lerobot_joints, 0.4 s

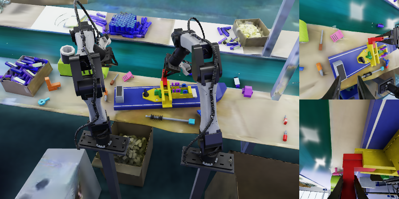R joints 23 123 103 -61 -24 100, 387 16 82, -4 42 -91, -97 -24 -7, 18. L joints 23 80 71 -68 33 15, 288 243 190, 40 -42 -81, -2 -89 45, 31. Camera -579 -89 970, 66 12 -74, 19 -98 0
{"right_j1.pos": 22.9, "right_j2.pos": 123.5, "right_j3.pos": 103.1, "right_j4.pos": -61.5, "right_j5.pos": -23.7, "right_j6.pos": 99.6, "right_grip.pos": 19, "left_j1.pos": 23.3, "left_j2.pos": 79.5, "left_j3.pos": 71.1, "left_j4.pos": -67.8, "left_j5.pos": 33.4, "left_j6.pos": 14.8, "left_grip.pos": 34}

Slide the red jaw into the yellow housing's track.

{"right_j1.pos": 23.1, "right_j2.pos": 121.8, "right_j3.pos": 100.2, "right_j4.pos": -61.6, "right_j5.pos": -24.0, "right_j6.pos": 100.4, "right_grip.pos": 0, "left_j1.pos": 23.3, "left_j2.pos": 79.5, "left_j3.pos": 71.1, "left_j4.pos": -67.8, "left_j5.pos": 33.4, "left_j6.pos": 14.8, "left_grip.pos": 34}
